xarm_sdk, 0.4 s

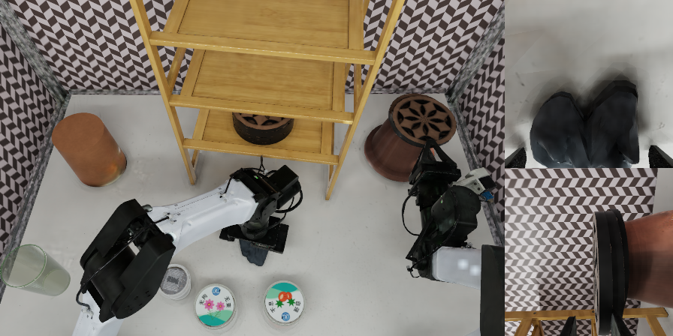R 427 -364 184, 99 -14 -1, -1 0 -100, 27. L 285 -2 17, -1 0 -100, -24 -97 0, 94. Camera 2 -8 830, 51 1 -86, 1 -100 -1
right.set_servo_cartesian([426.6, -363.8, 184.0, -90.6, 0.0, -97.8])
right.set_gripper_position(246)
left.set_servo_cartesian([285.5, -1.5, 17.3, -179.8, 0.5, -13.8])
left.set_gripper_position(848)

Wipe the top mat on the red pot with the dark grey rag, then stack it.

right.set_servo_cartesian([430.2, -364.3, 181.0, -91.2, 0.0, -97.7])
right.set_gripper_position(233)
left.set_servo_cartesian([285.5, -1.4, 17.2, -179.8, 0.5, -13.8])
left.set_gripper_position(847)
